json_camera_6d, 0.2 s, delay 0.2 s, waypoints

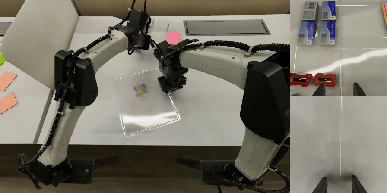R 112 -29 598, 4 42 91, 95 -29 9, 32. L -9 -288 679, 22 -31 93, 95 28 -13, 36. Camera 552, -2 -41 -91
{"right": {"position": [0.112, -0.029, 0.598], "rotation": [-0.299, -0.862, 0.409, 0.954, -0.286, 0.094], "gripper": 0.032}, "left": {"position": [-0.009, -0.288, 0.679], "rotation": [0.214, -0.911, -0.352, 0.952, 0.276, -0.135], "gripper": 0.036}}

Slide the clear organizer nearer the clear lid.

{"right": {"position": [0.111, -0.028, 0.605], "rotation": [-0.293, -0.872, 0.391, 0.956, -0.280, 0.093], "gripper": 0.031}, "left": {"position": [-0.009, -0.286, 0.677], "rotation": [0.214, -0.912, -0.350, 0.949, 0.278, -0.145], "gripper": 0.035}}
